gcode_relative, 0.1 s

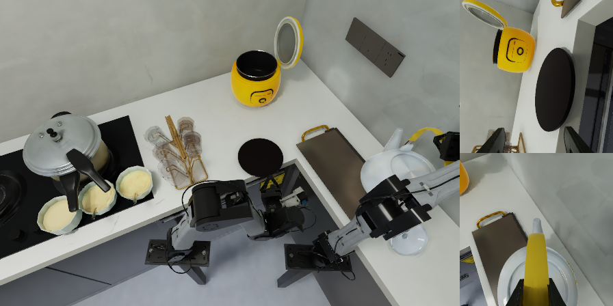R 239 -500 341, 76 -2 -65, -4 -100 -1, 20. L 234 -84 72, 99 -1 -16, -16 -28 -95, 56. Camera -177 40 900, 54 3 -84, 4 -100 -1

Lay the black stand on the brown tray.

T1 G91 G1 X0.0 Y0.0 Z0.0 A0.0 B0.0 C0.0 S0.0
T2 G91 G1 X-4.3 Y2.2 Z-3.9 A1.7 B-0.5 C-0.7 S55.8
